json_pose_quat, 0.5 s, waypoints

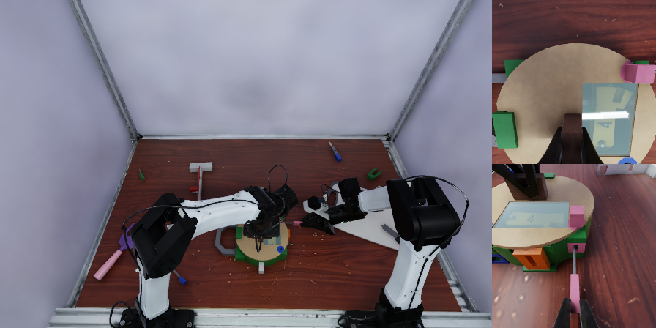R 303 -126 34, 2 87 -49, 100 -3 -1, 7. L 251 20 72, 26 -1 -97, -4 -100 0, 16. Camera -155 47 862, 66 2 -75, 1 -100 -2
{"right": {"position": [0.303, -0.126, 0.034], "rotation": [0.354, -0.623, -0.598, -0.358], "gripper": 0.007}, "left": {"position": [0.251, 0.020, 0.072], "rotation": [0.002, 0.991, -0.020, 0.129], "gripper": 0.016}}

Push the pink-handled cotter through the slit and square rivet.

{"right": {"position": [0.306, -0.124, 0.036], "rotation": [0.359, -0.623, -0.594, -0.360], "gripper": 0.000}, "left": {"position": [0.250, 0.020, 0.072], "rotation": [0.003, 0.991, -0.019, 0.129], "gripper": 0.000}}
